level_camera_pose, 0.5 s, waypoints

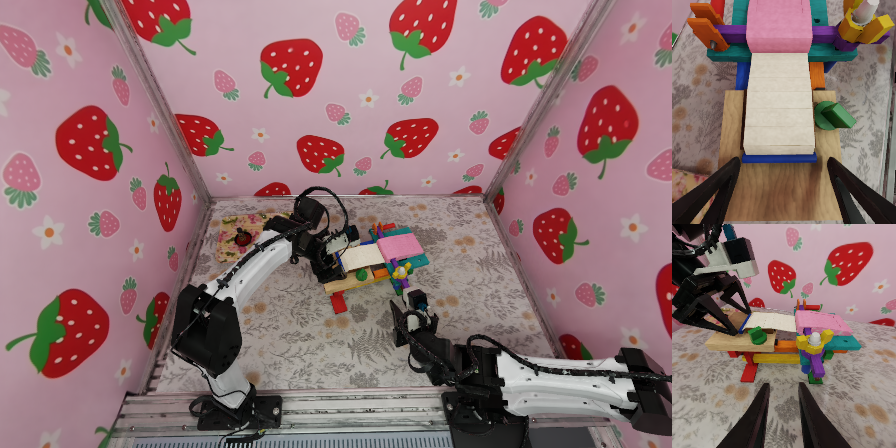R 155 690 308, -30 26 92, 95 0 31, 32. L 4 706 435, 55 82 15, 28 -2 -96, 91. Camera 893, 0 78 63, 100 0 0
R539673327470526592595500531032 L501677359555582515528498404091

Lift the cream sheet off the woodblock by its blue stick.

L502678360554582516530499405091
